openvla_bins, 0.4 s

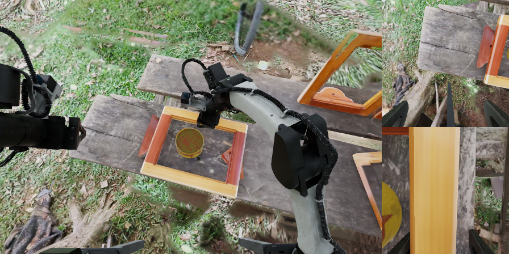R 41 -32 765, -37 34 86, 26 -86 45, 62. L -307 12 488, -1 5 100, 100 7 0, 93. Camera 699, 0 -44 -90

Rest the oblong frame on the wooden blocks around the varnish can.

137 112 83 127 133 137 168 128 128 128 128 128 128 254
